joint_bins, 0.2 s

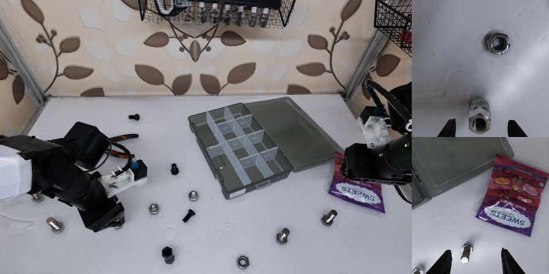R joints -8 74 58 -50 1 0, 296 -345 142, 40 -6 -91, -14 -99 0, 50. L joints -22 86 53 -47 7 32, 258 181 60, 12 -18 -98, -81 -59 2, 50. Camera 10 -13 571, 68 -2 -74, -3 -100 0

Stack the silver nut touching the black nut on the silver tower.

128 128 128 128 128 128 134 112 138 142 129 120 93 139
